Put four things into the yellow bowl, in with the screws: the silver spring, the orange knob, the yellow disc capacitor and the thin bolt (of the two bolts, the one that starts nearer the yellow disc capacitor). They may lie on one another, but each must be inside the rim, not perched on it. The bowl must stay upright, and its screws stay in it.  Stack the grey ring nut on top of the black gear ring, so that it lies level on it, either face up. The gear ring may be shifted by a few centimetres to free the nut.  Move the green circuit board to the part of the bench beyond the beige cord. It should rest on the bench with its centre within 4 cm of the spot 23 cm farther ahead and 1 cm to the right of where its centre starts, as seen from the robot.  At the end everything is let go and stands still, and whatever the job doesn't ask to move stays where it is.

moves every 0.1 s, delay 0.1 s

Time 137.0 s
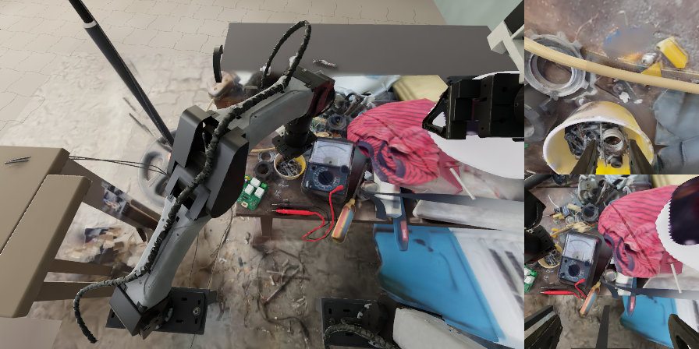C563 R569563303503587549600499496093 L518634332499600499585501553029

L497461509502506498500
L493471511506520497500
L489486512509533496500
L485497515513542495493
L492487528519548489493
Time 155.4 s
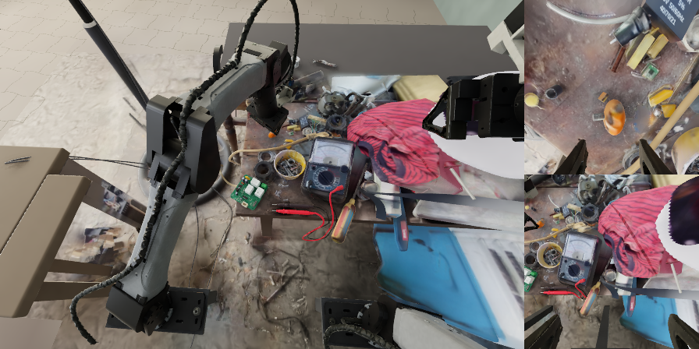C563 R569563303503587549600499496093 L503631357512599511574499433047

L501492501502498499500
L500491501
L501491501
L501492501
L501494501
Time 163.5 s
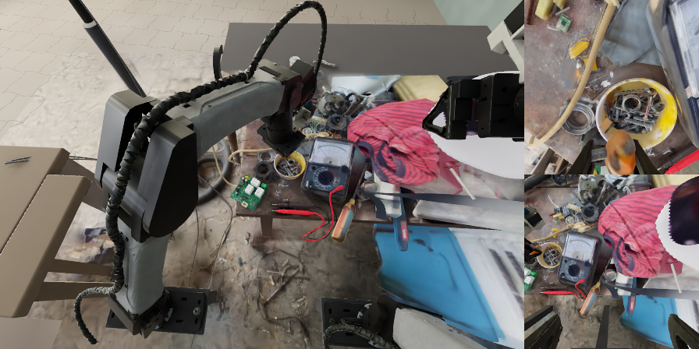C563 R569563303503587549600499496093 L511625330512599510570499429033

L510521490503502498490
L506521498503500498490
L504515502503499498490
L502515501
L501511500
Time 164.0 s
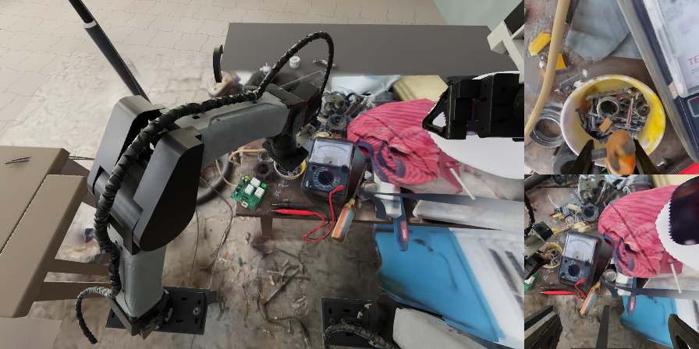C563 R569563303503587549600499496093 L514631326514598512568499426033

L500509499
L499507499
L498508497
L498508497
L498508497
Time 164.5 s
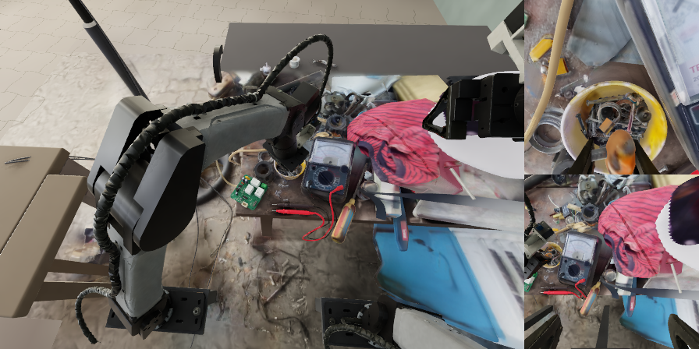C563 R569563303503587549600499496093 L515632327515598513568500427033

L498507497
L499505498
L500503498
L501502499
hold
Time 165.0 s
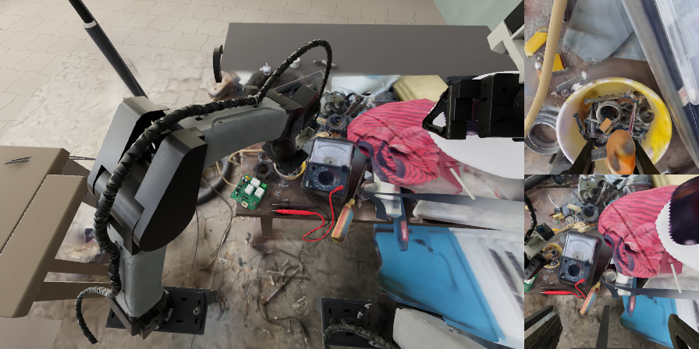C563 R569563303503587549600499496093 L514633326514598513568500427033

hold
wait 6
L499501500500500500514
L499501500500500500508
L499501500499500500507
L500500500
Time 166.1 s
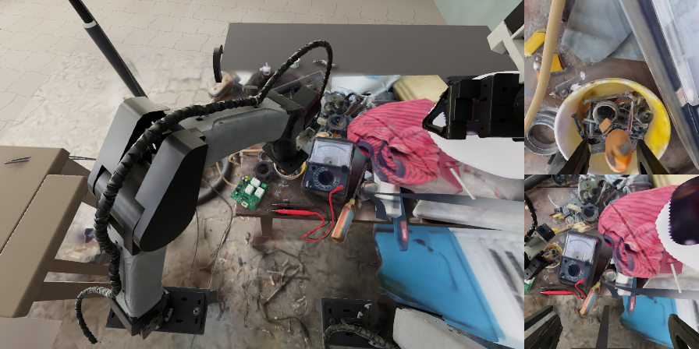C563 R569563303503587549600499496093 L514634326514598513568500427042

L500490500
L500480500
L497467506500499500500
L496457513501498499500
L487465528503492498500
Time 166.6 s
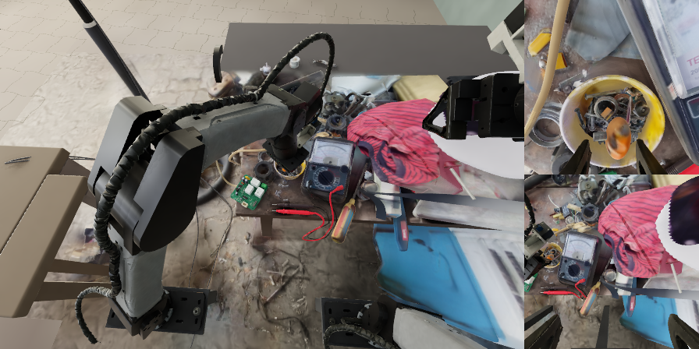C563 R569563303503587549600499496093 L515630326513598512568500427041

L476478539503486498500
L464496554503479498484
L460507565503476498484
L461513571504474498491
L463512573506474497500
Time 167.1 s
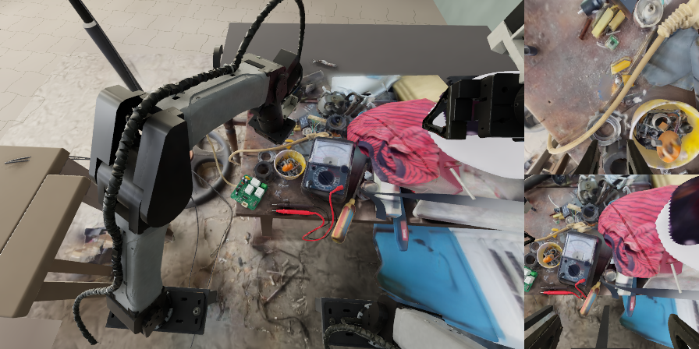C563 R569563303503587549600499496093 L505625344513597519582500443026

L468507567507476497500
L472503562507479496500
L479499547506484497500
L484499534504487498500
L488499519502491499500
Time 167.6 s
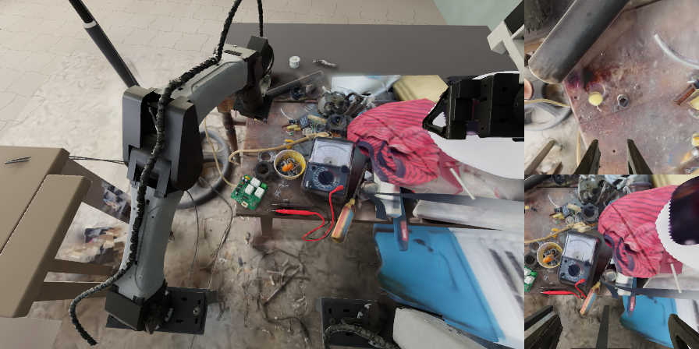C563 R569563303503587549600499496093 L493631369510595529595500468025

L492498513501494500500
L494497508501496500500
L494496507501497500500
L494497504
L494497504
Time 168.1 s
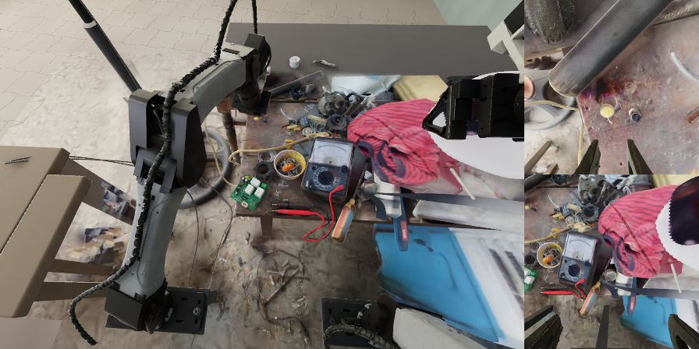C563 R569563303503587549600499496093 L492631372509595530596500473025

L495497504
L495497504
L496497504
L497497503
L499498502
hold
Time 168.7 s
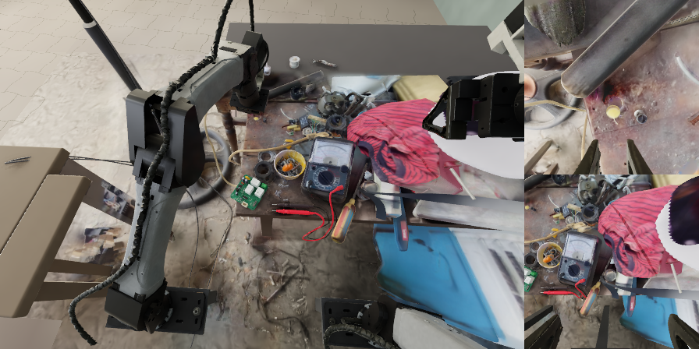C563 R569563303503587549600499496093 L490630373508595531597500474025

hold
hold
L503508502
L504515505
L506522507
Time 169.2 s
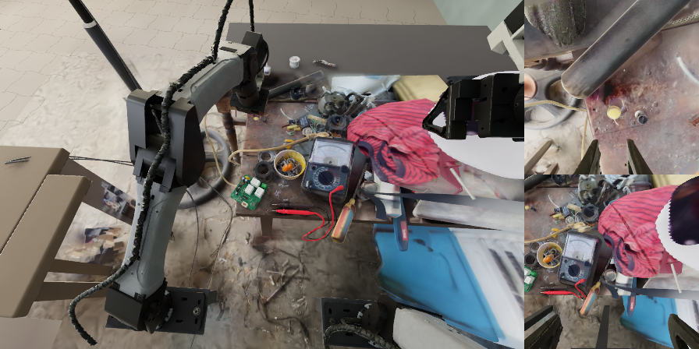C563 R569563303503587549600499496093 L490631373508595531597500474025

L507525509
L507520509
L507513509
L507505508503500499500
L506502508503500499500
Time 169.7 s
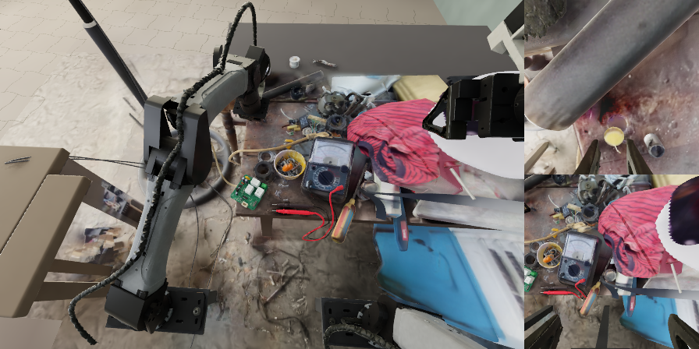C563 R569563303503587549600499496093 L491640375507596529597501475025

L505502505
L504502503
L504502501
L504502501
L502502501
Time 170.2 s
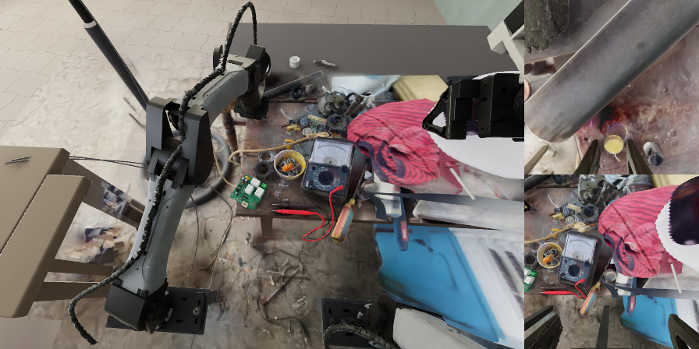C563 R569563303503587549600499496093 L491640377507595530597500475025

L501502501
hold
hold
hold
L500502499
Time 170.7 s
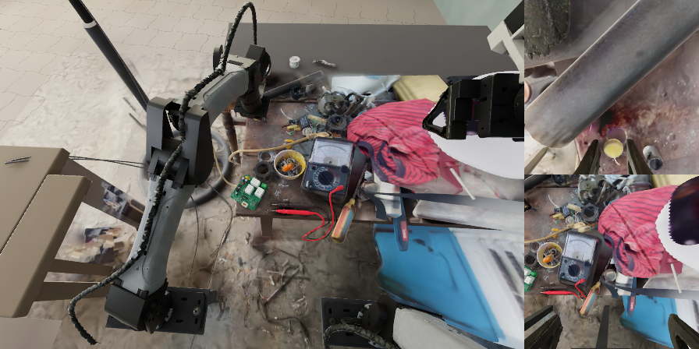C563 R569563303503587549600499496093 L491640377508595532597500475025

L500502499
L500501498
L500501498
L500501498
L500501499
L500501499500501500475
L500501499500501500475
L500501498499501500486
L500501498499501500486
L500501498499500500486
L499494497
L499486496
L498474494
L497462492
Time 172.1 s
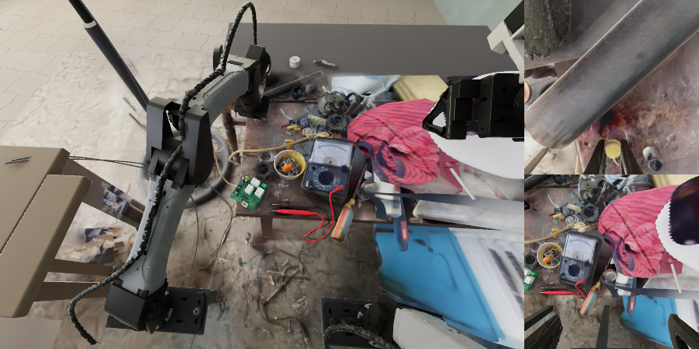C563 R569563303503587549600499496093 L491640377507595531597501475015

L498457493
L499453497503501499490
L501455500504501498490
L501455501505500498490
L502455505506500497490
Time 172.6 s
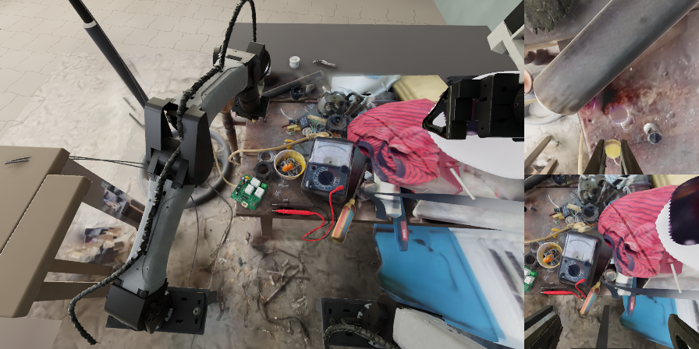C563 R569563303503587549600499496093 L490638373505597525597501475015

L503458506507500497490
L503461506507500497490
L503465505506500497490
L503465505506500497490
L503465505507501497490
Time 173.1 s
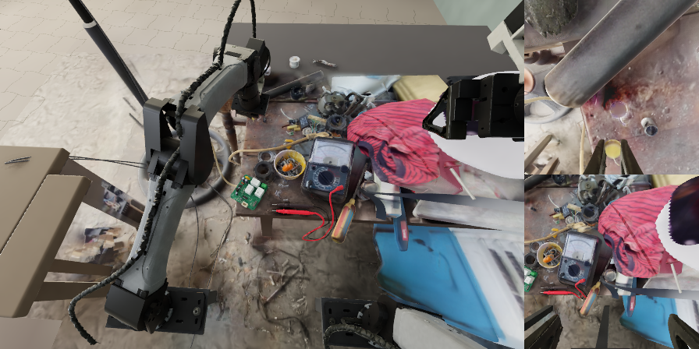C563 R569563303503587549600499496093 L490636373505597525597501475015

L503466506507501497490
L503473506506500497490
L502489503503500499490
L501504502
L500510500
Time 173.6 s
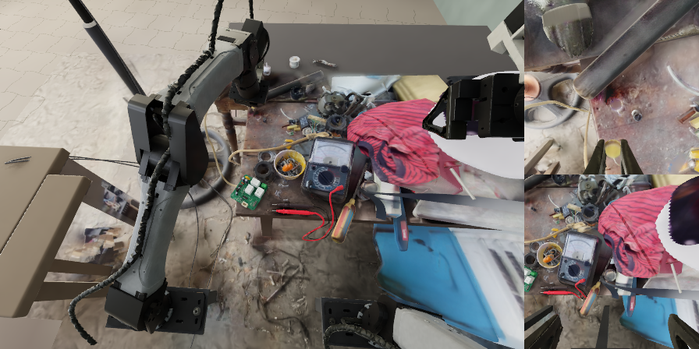C563 R569563303503587549600499496093 L490624375508594532597500475015

L501510500
L500510500
L500510500
L500510500
L500509500
L500509499
L500506499
hold
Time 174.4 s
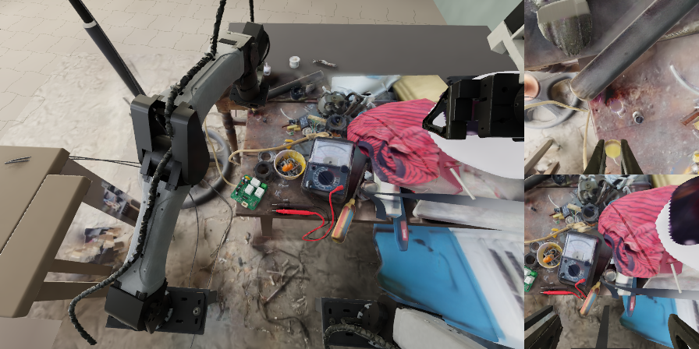C563 R569563303503587549600499496093 L490626375507595531597501475015

hold
hold
L506497492
L511494484
L522488466499504500490
L532472455501506500490
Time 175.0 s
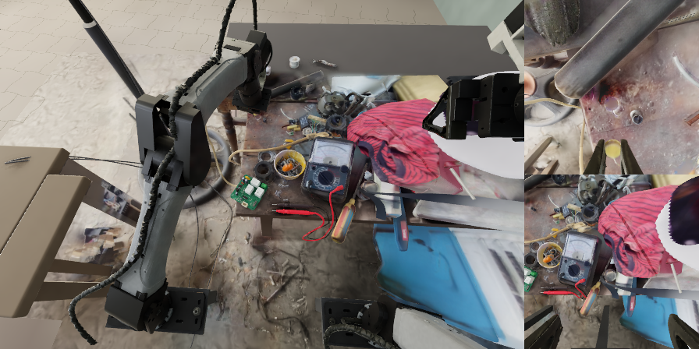C563 R569563303503587549600499496093 L492632371506596527597501474015

L540459450502518500490
L545456449502528500490
L543468445498536502490
L540482438494540504490
L534493436491542506490
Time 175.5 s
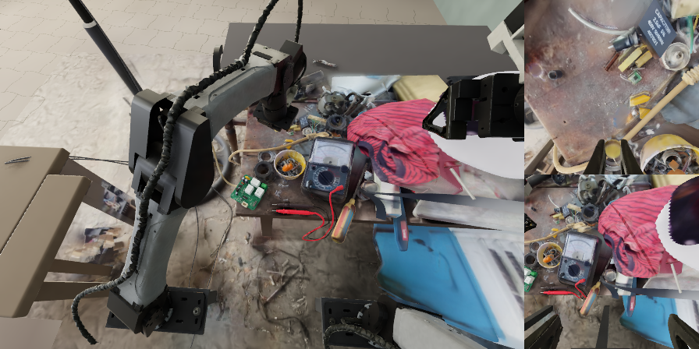C563 R569563303503587549600499496093 L510625350510597522585503447015

L530496437490542507490
L520501452492531504490
L512508465495520503490
L503513479497510501490
L499513488498505500490
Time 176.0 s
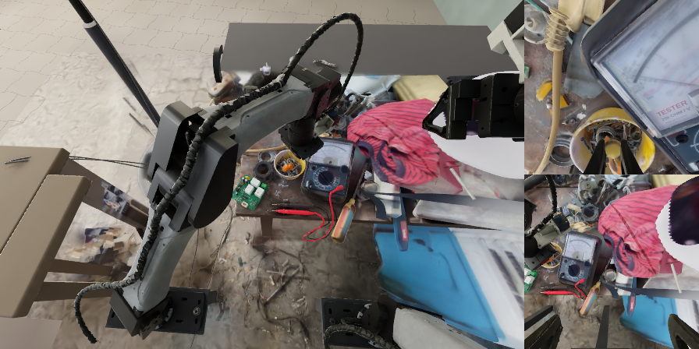C563 R569563303503587549600499496093 L523630331509599507555501417015

L499505497
L501499500501501497490
L500496500
L499494499
L498493498
